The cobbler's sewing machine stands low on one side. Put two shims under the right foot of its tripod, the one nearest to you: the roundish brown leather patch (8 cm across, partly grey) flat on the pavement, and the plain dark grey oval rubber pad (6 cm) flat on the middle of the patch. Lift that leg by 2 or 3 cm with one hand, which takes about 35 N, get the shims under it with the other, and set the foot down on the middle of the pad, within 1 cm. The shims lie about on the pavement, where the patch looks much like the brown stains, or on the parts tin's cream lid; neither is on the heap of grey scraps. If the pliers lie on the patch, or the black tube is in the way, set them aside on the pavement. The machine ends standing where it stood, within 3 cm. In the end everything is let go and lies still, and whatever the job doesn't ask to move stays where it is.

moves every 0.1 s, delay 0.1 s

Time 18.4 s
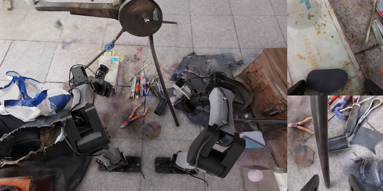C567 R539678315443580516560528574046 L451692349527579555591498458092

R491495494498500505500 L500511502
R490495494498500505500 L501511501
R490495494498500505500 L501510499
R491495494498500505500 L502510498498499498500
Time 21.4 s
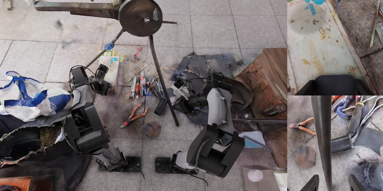C567 R535680314441580513559532574046 L450692351527576559591501458063

R481506499501502503500 L504509493495499497490
R482506500501502503500 L504509493495499497490
R487502501501502503500 L510497486492498496490
R491498501501502503500 L515485480490497496490
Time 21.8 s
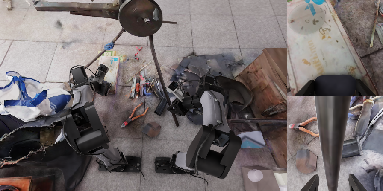C567 R531684313441580513559532574046 L450692351527576559591501458063

R495495500501502503500 L520473474488496495490
R495494499501501503500 L519470474489496496490
R494494498501501503460 L524465478497496501490
R494494497500501503460 L528463483505496506490
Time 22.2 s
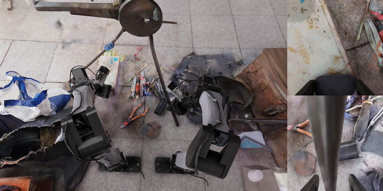C567 R531684314441580514560531574024 L455689344530581550592490461063

R494494497500501504476 L525467487508496507490
R497495500502500502484 L524477485507496506490
R497495500502500502484 L521484485506496505490
R497495500502501502484 L525488480505496505490
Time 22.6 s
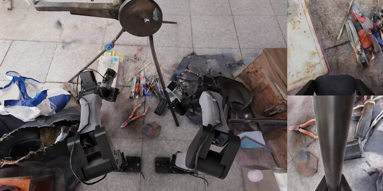C567 R530684313440579513560533573017 L465685335528581552592492463063

R497495500 L519485488506497505490
R496493501502501503490 L519484490507499505490
R496491501502501503490 L520488488506500504490
R495488501503501504490 L526492481505502504490
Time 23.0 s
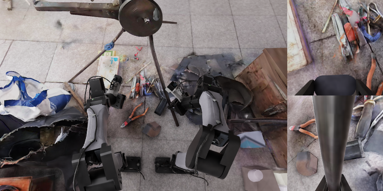C567 R530684313440579513560533573017 L473686327528581551592492462063

R495488501503502504490 L521489486506501504490
R495488501503501504490 L520490486507502504490
R495488501503501504490 L522493484506504504490
R495488501503501504490 L528496479506506504490
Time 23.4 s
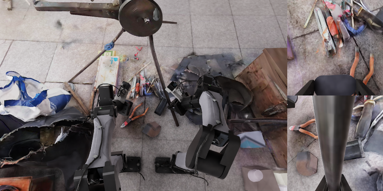C567 R530684313440579513560533573017 L482687319531581549590493456063

R495488501503501504490 L520493487507504504490
R495488501503501504490 L520494487507503503490
R495488501503501504490 L522495487508502503490
R495488501503501504490 L525496485508503503490
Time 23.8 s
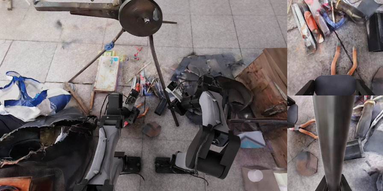C567 R530684313440579513560533573017 L491689310534581547586494449063

R495489501503501504490 L528493488510503502490
R494489501502501504490 L529491492512501501490
R494489501502501504490 L530491493513501500490
R494489501502501504490 L531491494513502499490
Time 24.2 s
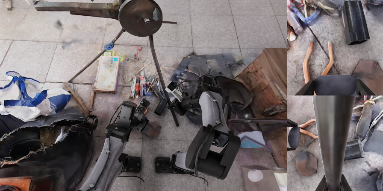C567 R530684313440579514560532573017 L503692300539581545579496439063

R495489501502501504490 L531490497514502497490
R495489501502501504490 L532490498514503496490
R495489501502501504490 L526488503513501495490
R494489501502501504490 L518491508512500495490
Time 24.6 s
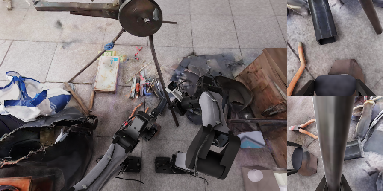C567 R530684313440579514560532573017 L513696292544580542572497430063

R494489501502501504490 L512495511511499495490
R495489501502501504490 L509500510510499496490
R495489501502501504490 L509499510509500497490
R495489501502501504490 L510495511510500496490
